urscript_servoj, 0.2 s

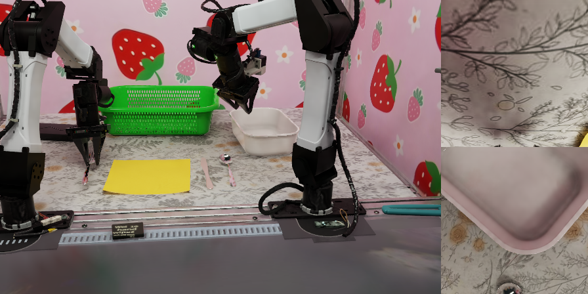R joints 39 87 72 -64 30 82, 286 -183 151, 43 -29 -86, -69 -71 -11, 38. L joints -16 112 74 -67 8 -13, 269 202 24, -29 -6 -96, -3 -100 7, 22. Camera -891 -11 514, 92 -9 -37, -10 -100 0
servoj([0.6798, 1.5204, 1.2535, -1.1131, 0.5203, 1.4287]) # right
rq_move(153) # right
servoj([-0.2829, 1.9575, 1.2923, -1.1664, 0.1339, -0.2323]) # left
rq_move(197) # left

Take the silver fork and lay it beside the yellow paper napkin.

servoj([0.5907, 1.5475, 1.2085, -1.2326, 0.5446, 1.6516]) # right
servoj([-0.2731, 1.9832, 1.2691, -1.1543, 0.1344, -0.2402]) # left
rq_move(152) # left
